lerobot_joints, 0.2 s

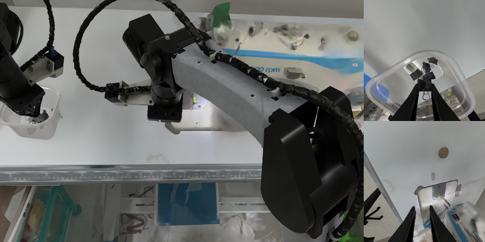R joints 33 118 97 -57 9 -53, 386 -29 99, 25 -1 -97, 96 -8 25, 28. L joints 3 118 91 -60 3 42, 403 259 64, 6 -6 -100, -64 -77 1, 25. Camera 5 2 691, 51 -10 -86, -4 -100 9
{"right_j1.pos": 33.2, "right_j2.pos": 118.1, "right_j3.pos": 97.3, "right_j4.pos": -57.3, "right_j5.pos": 8.5, "right_j6.pos": -53.4, "right_grip.pos": 31, "left_j1.pos": 2.7, "left_j2.pos": 118.1, "left_j3.pos": 90.9, "left_j4.pos": -59.6, "left_j5.pos": 3.3, "left_j6.pos": 42.0, "left_grip.pos": 27}

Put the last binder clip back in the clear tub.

{"right_j1.pos": 33.8, "right_j2.pos": 126.7, "right_j3.pos": 108.4, "right_j4.pos": -61.4, "right_j5.pos": 13.5, "right_j6.pos": -55.8, "right_grip.pos": 31, "left_j1.pos": 2.3, "left_j2.pos": 119.9, "left_j3.pos": 89.0, "left_j4.pos": -55.4, "left_j5.pos": 4.0, "left_j6.pos": 42.0, "left_grip.pos": 15}
